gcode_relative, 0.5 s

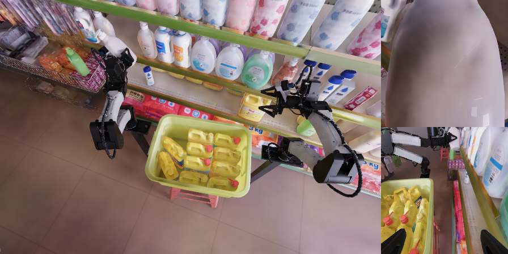R 149 -228 397, 6 97 -22, 100 -7 -3, 93. L 273 500 414, 96 29 0, 24 -79 57, 68. Camera -407 -17 1077, 45 10 -89, 22 -98 0

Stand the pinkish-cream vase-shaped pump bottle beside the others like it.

T1 G91 G1 X0.0 Y0.0 Z0.0 A0.0 B0.0 C0.0 S93.7
T2 G91 G1 X45.3 Y19.8 Z13.0 A-0.9 B-1.0 C1.3 S27.7
